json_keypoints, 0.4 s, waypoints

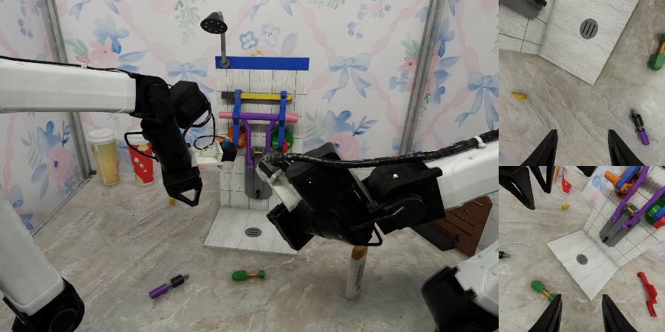R 167 -53 186, 82 39 -41, 55 -75 38, 39. L 267 125 171, 36 -18 -91, -91 -27 -31, 49. Camera -317 18 484, 92 -2 -40, -2 -100 1
{"right": {"points": [68.1, -99.4, 235.5, 150.6, -30.6, 174.5, 182.9, -74.5, 197.1]}, "left": {"points": [223.6, 146.5, 280.7, 236.0, 115.9, 160.3, 298.6, 134.8, 181.7]}}

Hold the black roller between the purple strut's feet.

{"right": {"points": [61.0, -82.3, 202.0, 162.4, -29.6, 154.8, 181.8, -82.2, 175.5]}, "left": {"points": [201.4, 148.5, 249.8, 195.4, 123.8, 127.5, 256.7, 154.3, 138.0]}}
